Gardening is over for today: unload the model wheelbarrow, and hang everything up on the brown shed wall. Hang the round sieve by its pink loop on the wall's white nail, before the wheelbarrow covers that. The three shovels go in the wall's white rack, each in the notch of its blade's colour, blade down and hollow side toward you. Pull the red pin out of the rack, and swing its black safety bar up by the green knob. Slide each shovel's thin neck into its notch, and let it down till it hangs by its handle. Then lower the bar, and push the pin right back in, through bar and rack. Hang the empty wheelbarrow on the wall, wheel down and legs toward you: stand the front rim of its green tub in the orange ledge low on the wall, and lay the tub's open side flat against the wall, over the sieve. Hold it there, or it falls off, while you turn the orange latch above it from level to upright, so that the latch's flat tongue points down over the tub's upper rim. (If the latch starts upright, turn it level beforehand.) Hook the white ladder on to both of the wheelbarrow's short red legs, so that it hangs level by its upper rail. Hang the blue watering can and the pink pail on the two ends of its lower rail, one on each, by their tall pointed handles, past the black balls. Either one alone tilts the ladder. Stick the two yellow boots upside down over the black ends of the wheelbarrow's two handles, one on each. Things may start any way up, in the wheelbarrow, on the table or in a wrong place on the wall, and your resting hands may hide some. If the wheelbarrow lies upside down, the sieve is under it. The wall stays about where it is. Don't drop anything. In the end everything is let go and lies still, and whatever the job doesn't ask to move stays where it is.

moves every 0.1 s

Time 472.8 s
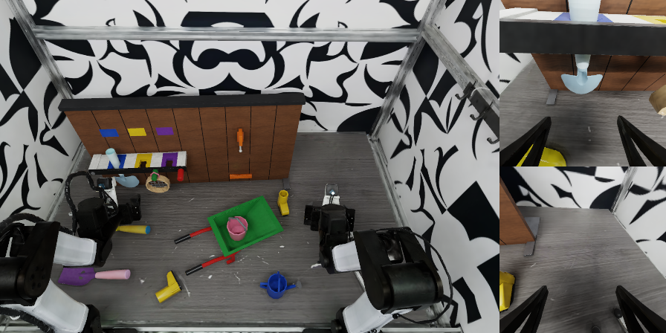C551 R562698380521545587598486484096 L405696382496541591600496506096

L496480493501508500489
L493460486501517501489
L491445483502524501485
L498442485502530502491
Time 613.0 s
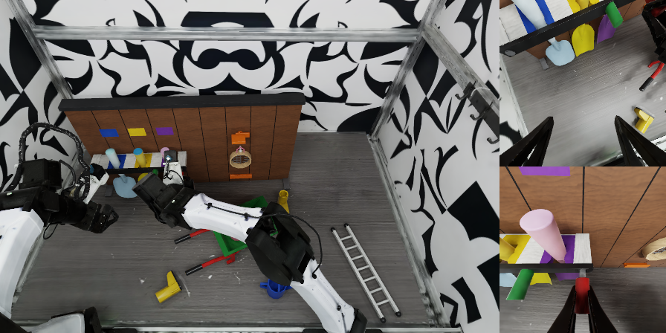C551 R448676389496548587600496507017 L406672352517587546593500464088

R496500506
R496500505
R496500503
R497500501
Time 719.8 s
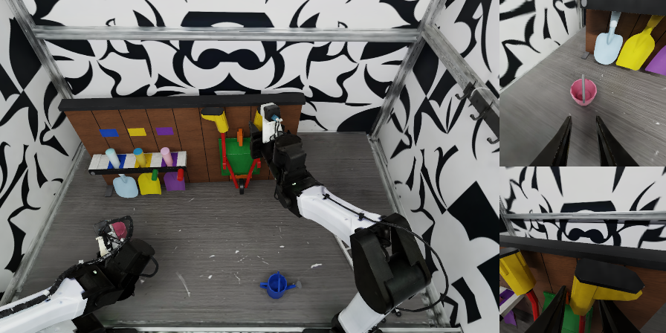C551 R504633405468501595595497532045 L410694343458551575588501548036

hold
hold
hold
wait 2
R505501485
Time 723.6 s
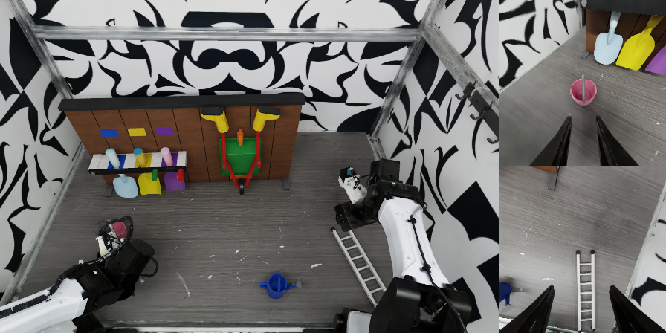C551 R569680357498594535594490532078 L410694343458551575588501548036

R522536446474500497500
R516532452477499499500
R515531451477499499509
R514530450477499499509
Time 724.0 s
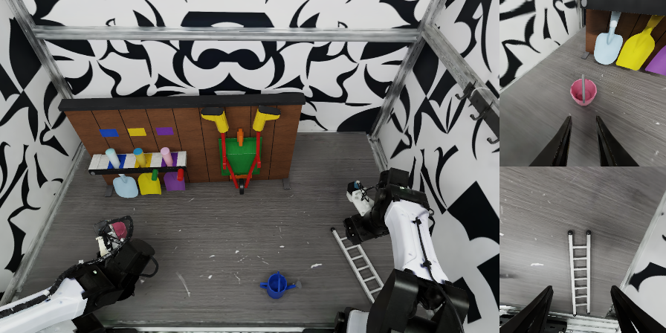C551 R577687348503597522594489532084 L410694343458551575588501548036

R514531448476499499505
R511528451478499500500
R505529460481499501500
R500528468485499502500
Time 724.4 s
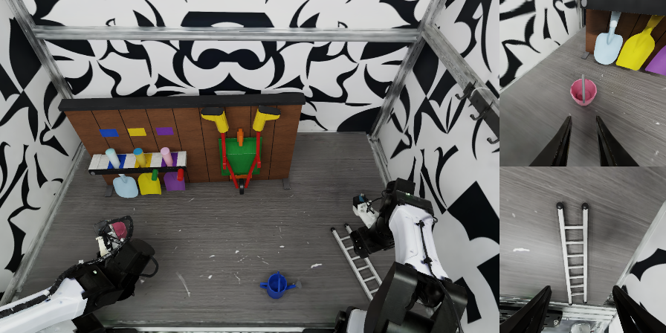C551 R582693340507599511594489533086 L410694343458551575588501548036

R497528473487499503500
R497525477489500504500
R497522479491500504500
R496521480491500504500
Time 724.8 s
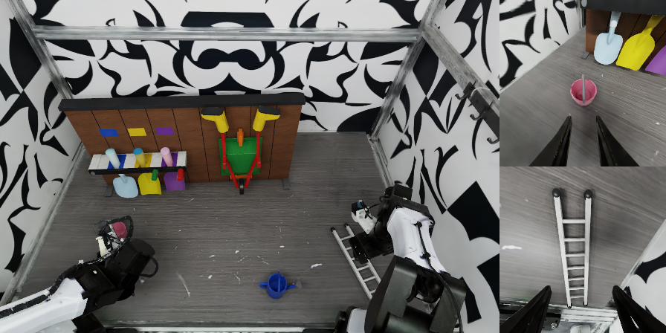C551 R582698339508599508593490534086 L410694343458551575588501548036

R495520479491500504500
R495520480490500504500
R495520479490501504500
R495517479490501504500
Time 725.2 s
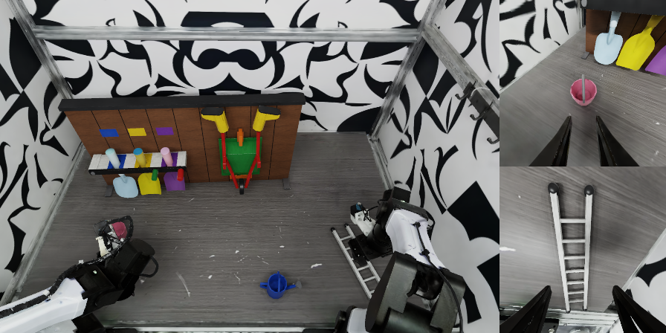C551 R583701339508599508593489535086 L410694343458551575588501548036

R494514478491501504500
R494511479491501504500
R493511478491501505500
R493511478491501505500
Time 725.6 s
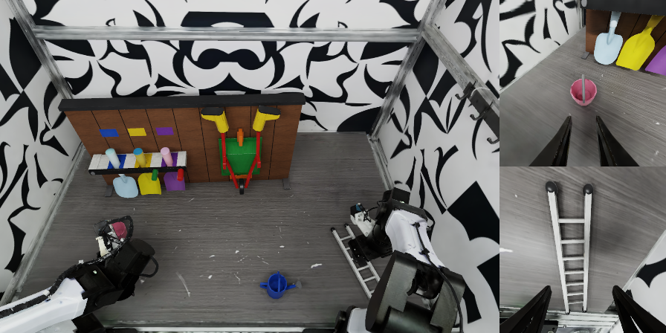C551 R583701339509599508593489535086 L410694343458551575588501548036

R493510478491501505500
R493509481492500504500
R493506486493500504500
R495503491496500503500
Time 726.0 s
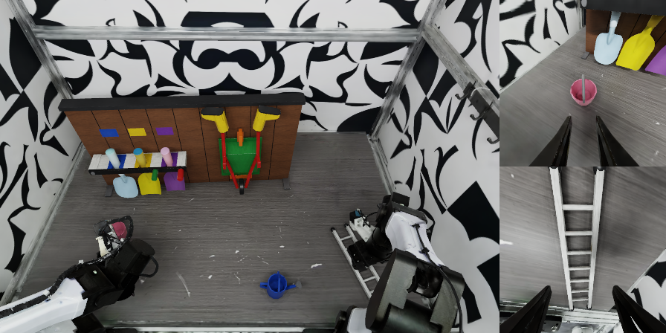C551 R582704334506600502594494535086 L410694343458551575588501548036

R497501495
R499500498
hold
hold
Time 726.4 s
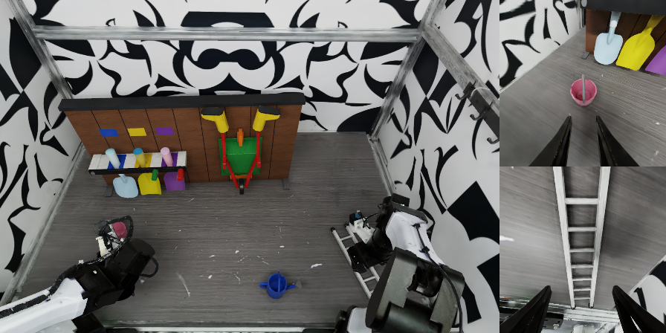C551 R582704333505600500594496535086 L410694343458551575588501548036

hold
hold
hold
hold
R501509501500500501500
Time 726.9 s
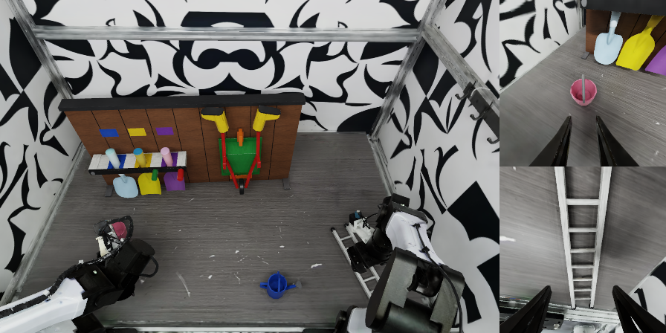C551 R581704333504600500594496535086 L410694343458551575588501548036

R501516501
R502521501499500502500
R503520503500499502500
R504516506
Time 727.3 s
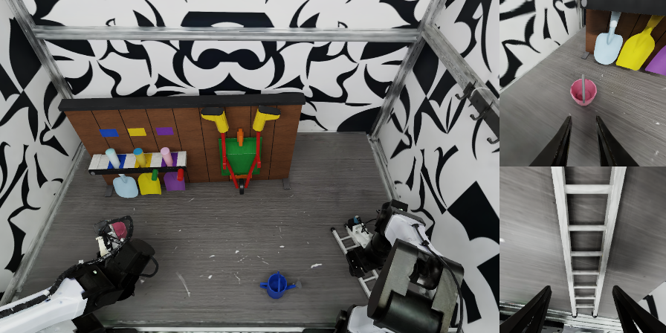C551 R581710331501600497594500534086 L410694343458551575588501548036

R503513507
R502512506
R502511505
R502511505
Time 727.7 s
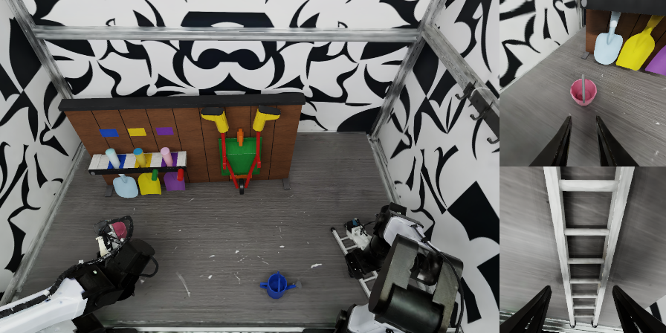C551 R581713332501600498594499535086 L410694343458551575588501548036

R502511505
R502509505
R502506504
R502503504
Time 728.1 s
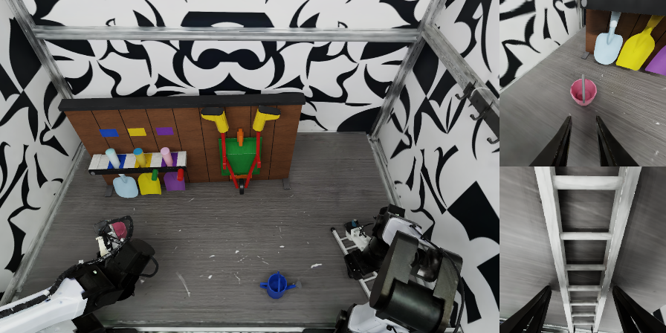C551 R582715332501600499594499535086 L410694343458551575588501548036

R501502503
R501502502
R501502502
R500502501
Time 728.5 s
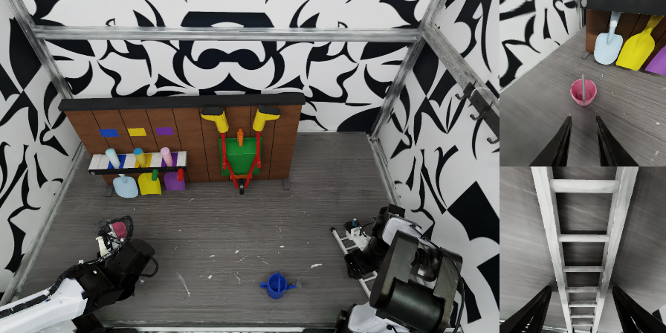C551 R582716333502600499594499535086 L410694343458551575588501548036

hold
hold
R500500501500500500462
R500500500499500500462
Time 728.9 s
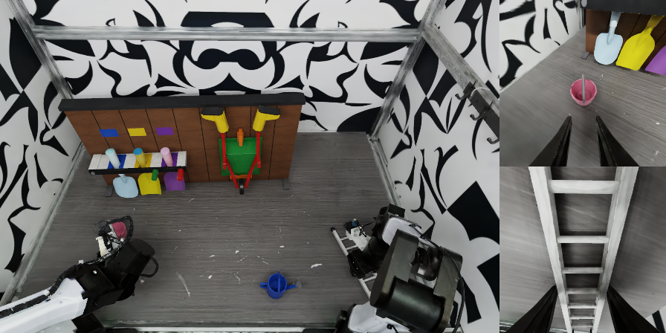C551 R582716333502600500594499535062 L410694343458551575588501548036

R500500500499500500480
R500500500500500500494
R500500500500500500494
R500500500499500500494
R500500500500500500504
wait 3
R500483506
R500466512
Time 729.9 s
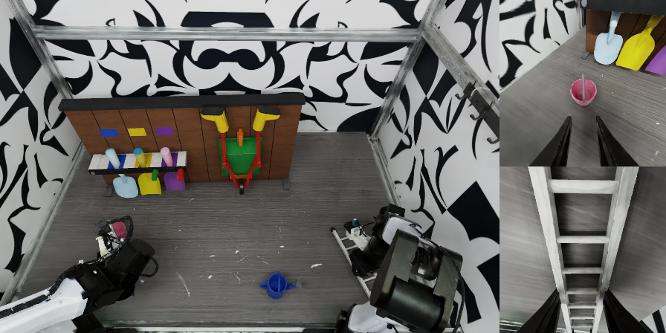C551 R582714333501600499594499535056 L410694343458551575588501548036

R494459520502496497500
R487460525505491494500
R477470521507486490500
R476476519509485487500
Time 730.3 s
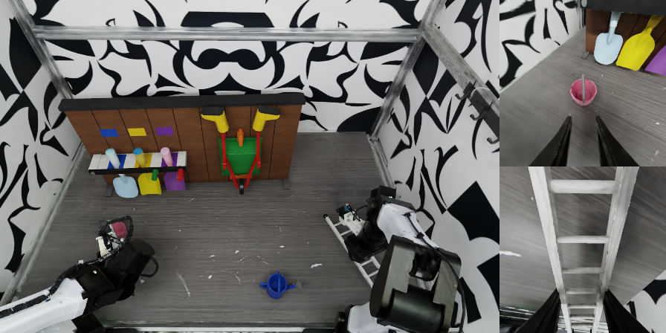C551 R577705341506600504588493547056 L410694343458551575588501548036

R478478522512484485500
R480480524514484484500
R481482525515485484500
R481482526516485484500
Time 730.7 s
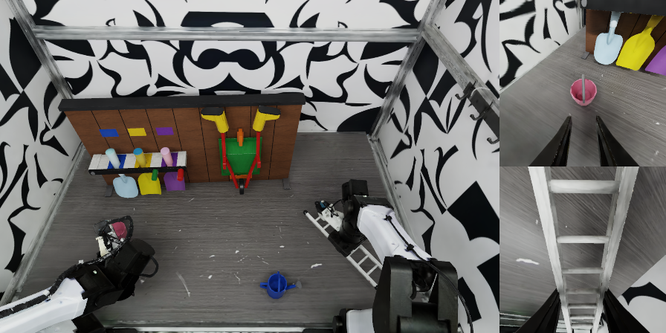C551 R567701347515598516574478563056 L410694343458551575588501548036

R480481528518485484500
R480479529519485484500
R479477529520485484500
R478476530522485484500
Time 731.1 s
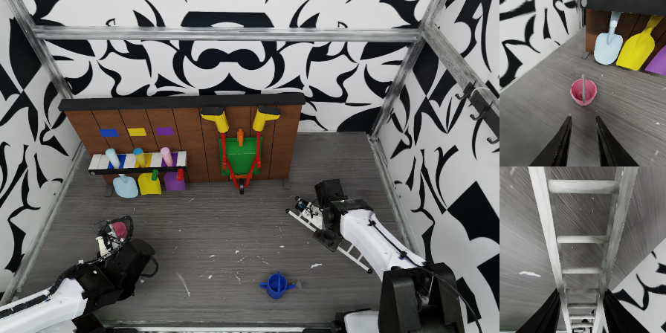C551 R558698353523592532556461573056 L410694343458551575588501548036

R477475530523485485500
R476473529524485485500
R475471530525486486500
R473469530527486487500
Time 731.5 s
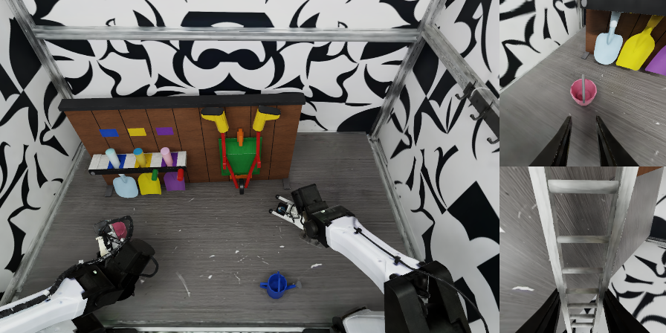C551 R548695359526582550535443575056 L410694343458551575588501548036

R472467529528486488500
R470465529529486489500
R468462528530487490500
R465460528531487491500
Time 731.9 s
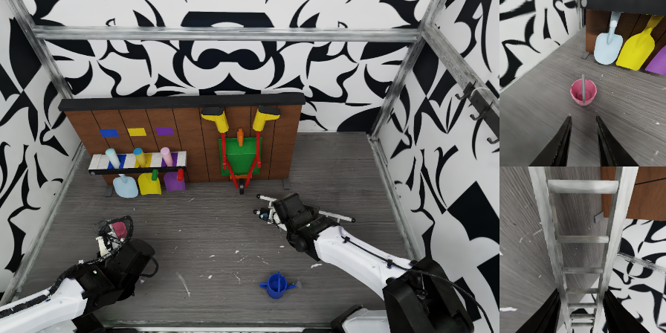C551 R537691364523568569513427567056 L410694343458551575588501548036

R463459526532488492500
R462459524532489494500
R461459522532490496500
R460457519533490498500
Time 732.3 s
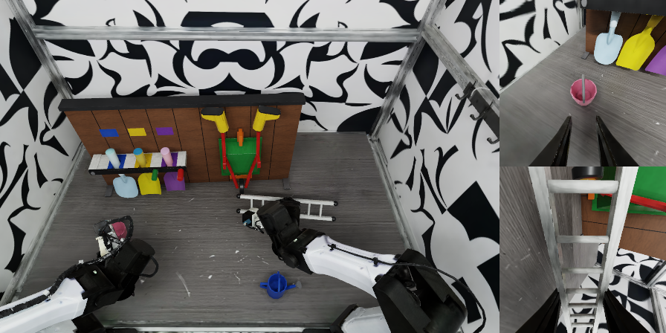C551 R524686368514549586495414551056 L410694343458551575588501548036

R471460516528494500500
R470457513528495503500
R467454511528496505500
R469458507525496506500
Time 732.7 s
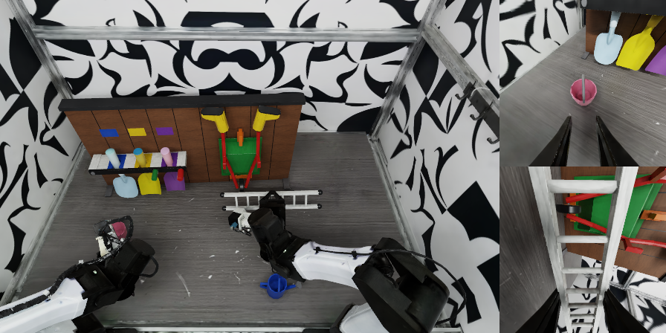C551 R513681371506532594487406533056 L410694343458551575588501548036

R468458504525496507500
R468456502526496509500
R468457500525497510500
R469457507523497512500
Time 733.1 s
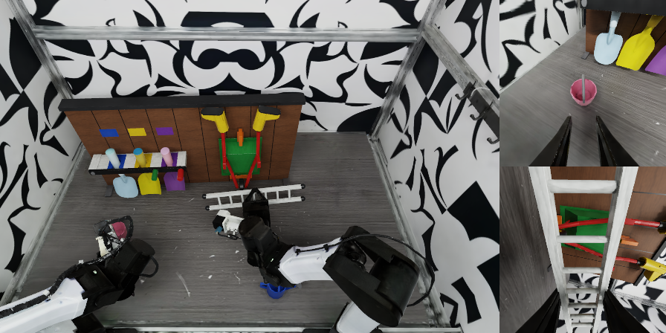C551 R502678372497517598484403517056 L410694343458551575588501548036

R475456513522499513500
R480456516519500514500
R487458518516500513500
R494462518512500512500
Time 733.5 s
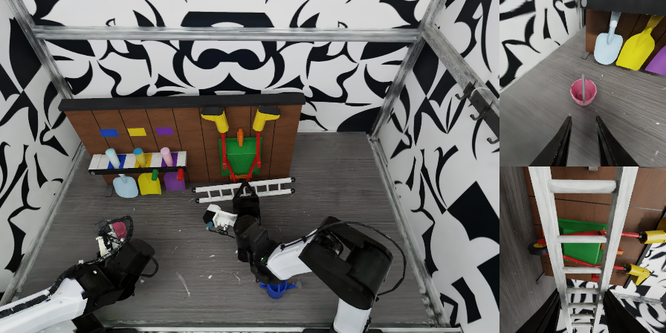C551 R495673376494507600487401506056 L410694343458551575588501548036

R497468518510501511500
R499473518508501509500
R499477515507501508500
R499477513507501508500
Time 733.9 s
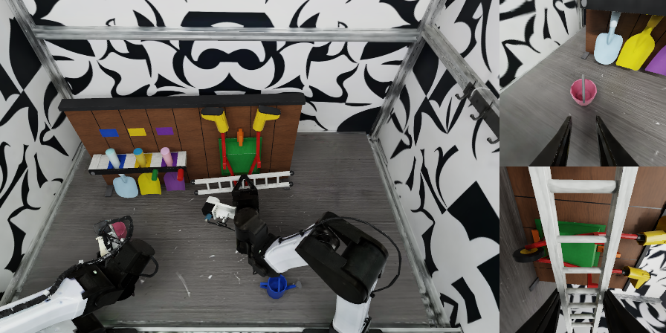C551 R495671380494505600489401504056 L410694343458551575588501548036

R499478512507501508500
R500478512506501508500
R500478512506501508500
R500477509506501508500
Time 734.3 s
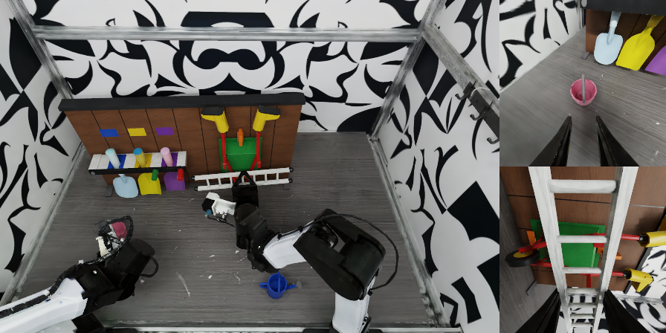C551 R494671383494504600490401503056 L410694343458551575588501548036

R500480506506501507500
R500482504506501507500
R501482503505501507500
R501481503506501507500
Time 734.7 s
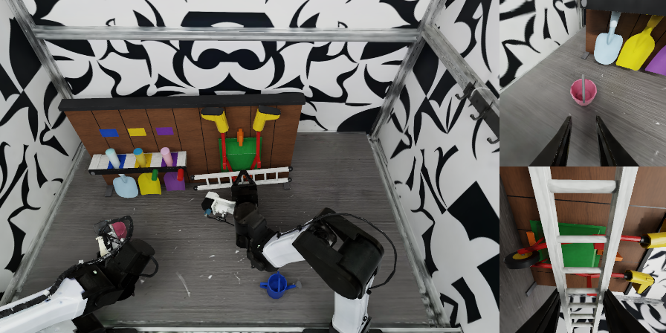C551 R494671384494504600490401503056 L410694343458551575588501548036

R502479503506501507500
R502480503506501507500
R501482502505501506500
R501487501503500504500
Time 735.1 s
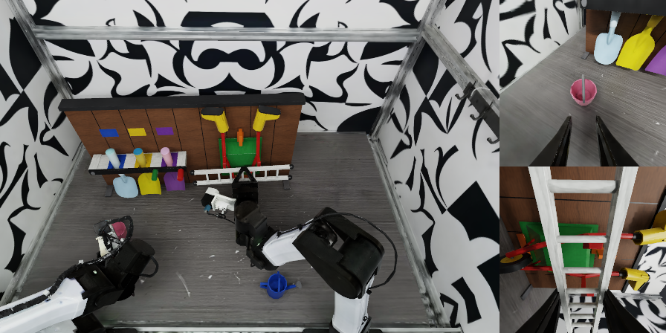C551 R494668385494500600494400500056 L410694343458551575588501548036

R501492500502500503500
R501495499
R501496499
R500497499
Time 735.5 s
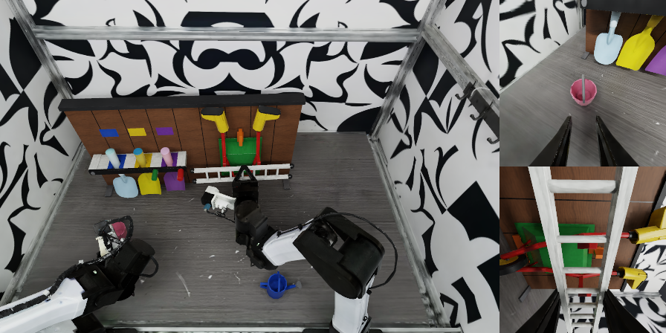C551 R494666385495499600496400498056 L410694343458551575588501548036

R500498499
hold
hold
hold
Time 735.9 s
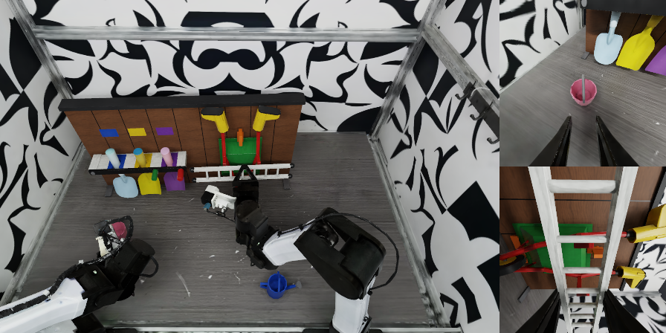C551 R494665385495498600497400498056 L410694343458551575588501548036

hold
R500501503
R500501506
R500501508
R500501510
R499504510
R498506511
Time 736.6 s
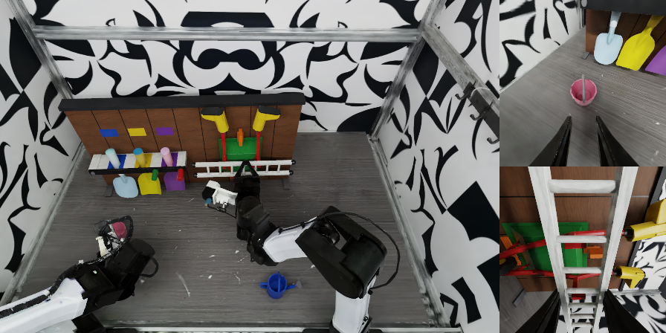C551 R495663387495496600499400496056 L410694343458551575588501548036

R498509511
R497512511498499498500
R496515511497499497500
R496516512497499496500
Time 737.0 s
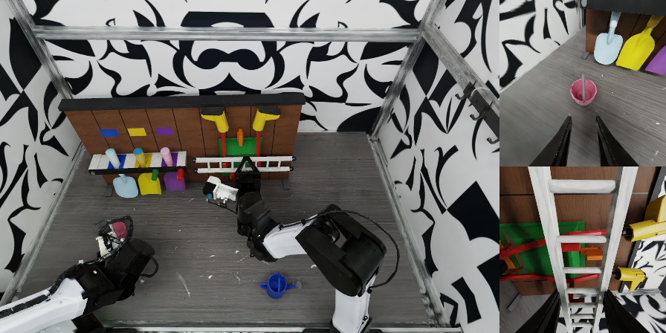C551 R495662390495495600500400495056 L410694343458551575588501548036

R496515513497499496500
R497515512497500496500
R500500500500500500500
hold
R500501499
hold
R501501494
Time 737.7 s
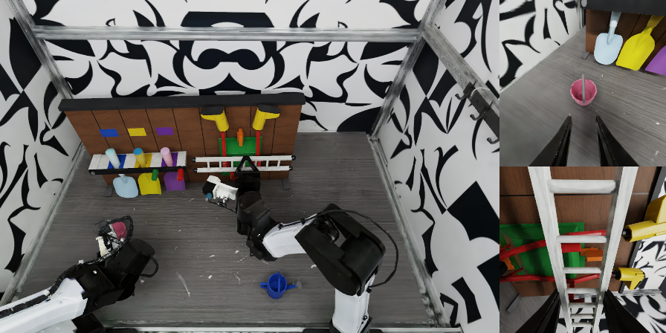C551 R495662390495495600500400495056 L410694343458551575588501548036

R501501488
R502501483
R503503479
R502504478
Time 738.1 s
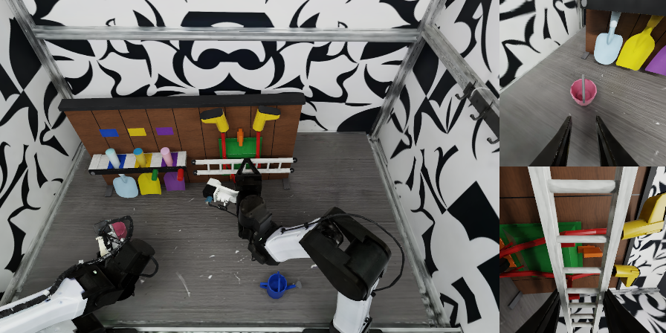C551 R495660386494494600501400494056 L410694343458551575588501548036

R502506478
R502511484498501497500
R501516489496501496500
R501516494497501496500
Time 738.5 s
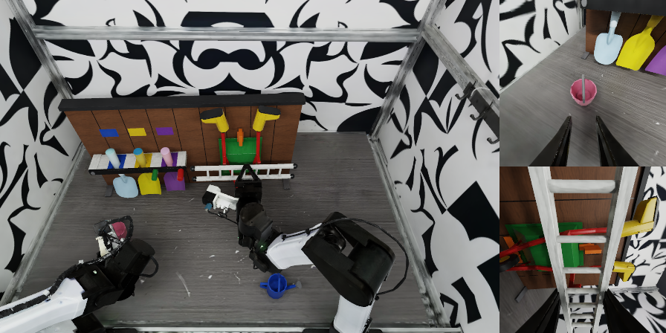C551 R495661382494495600501400495056 L410694343458551575588501548036

R500516499496501495500
R499517503496500495500
R498518504496500495500
R498517507496500495500
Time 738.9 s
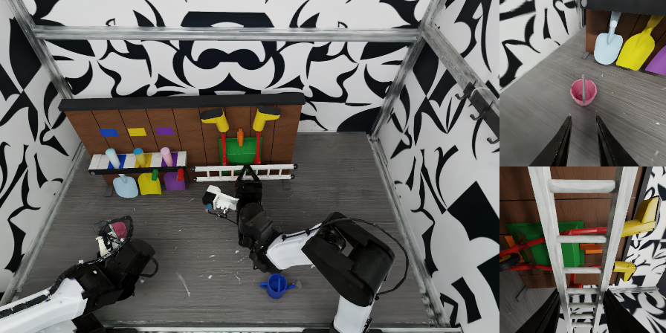C551 R495662382494495600500400495056 L410694343458551575588501548036

R497517509496500495500
R497516511496500495500
R497516512497500496500
R496516509497500496500
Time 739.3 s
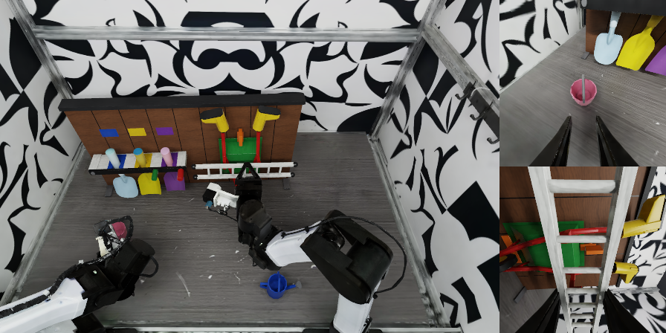C551 R496662384495496600500400496056 L410694343458551575588501548036

R496516506497499496500
R496515504497499496500
R497514504497499496500
R497513504497500496500
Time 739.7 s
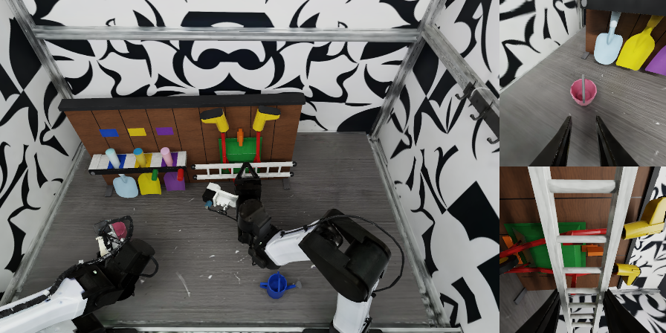C551 R495663385494496600499400496056 L410694343458551575588501548036

R498513504497500496500
R498512503497500497500
R499510501498500497500
R499505501
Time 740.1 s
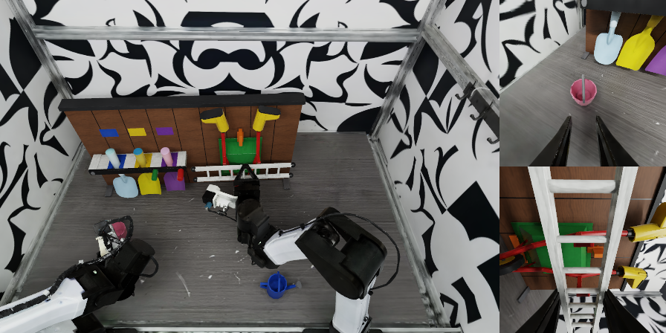C551 R495666385494498600497400498056 L410694343458551575588501548036

hold
hold
hold
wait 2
R500500503
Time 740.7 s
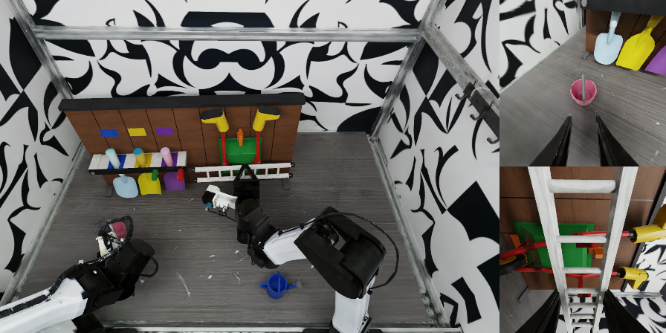C551 R495666385494499600496400498056 L410694343458551575588501548036

R500499506
R500500508
R500500507
R500502506
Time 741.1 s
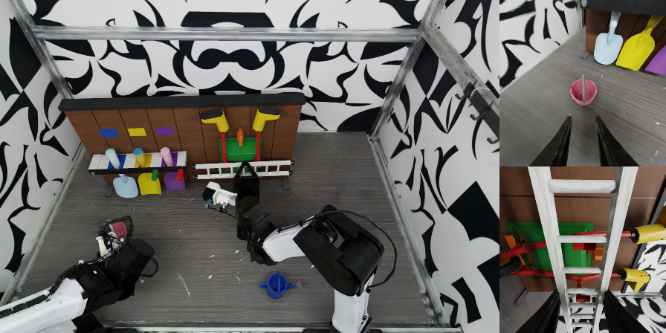C551 R495666388495498600496400498056 L410694343458551575588501548036

R499502507
R499502508
R499502507
R499502507
